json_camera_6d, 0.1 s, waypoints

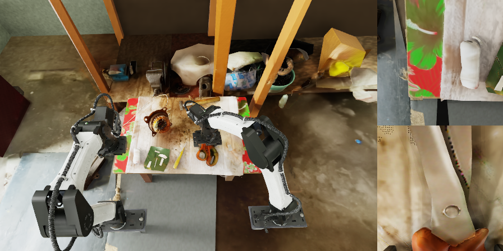R 84 92 996, 3 52 85, 100 -8 2, 77. L -281 101 858, 1 36 93, 100 -3 0, 20. Camera 916, -2 -51 -86
{"right": {"position": [0.084, 0.092, 0.996], "rotation": [-0.078, -0.848, 0.524, 0.997, -0.081, 0.017], "gripper": 0.077}, "left": {"position": [-0.281, 0.101, 0.858], "rotation": [-0.023, -0.933, 0.360, 1.000, -0.025, -0.003], "gripper": 0.020}}

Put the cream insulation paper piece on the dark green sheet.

{"right": {"position": [0.082, 0.078, 0.974], "rotation": [-0.081, -0.851, 0.518, 0.997, -0.079, 0.026], "gripper": 0.077}, "left": {"position": [-0.280, 0.101, 0.859], "rotation": [-0.024, -0.932, 0.361, 1.000, -0.026, -0.002], "gripper": 0.021}}
